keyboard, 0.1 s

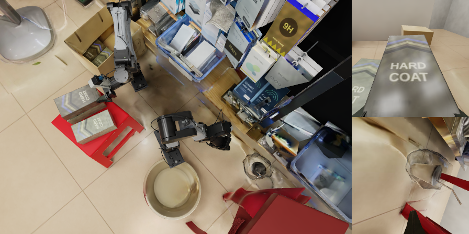R 269 1143 167, 66 68 -31, 62 -73 -27, 0. L -368 915 371, -88 16 -44, -46 -10 88, 74. Camera 1304, 0 96 28, 100 0 0

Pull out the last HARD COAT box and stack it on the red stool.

L> f5 l1 x38
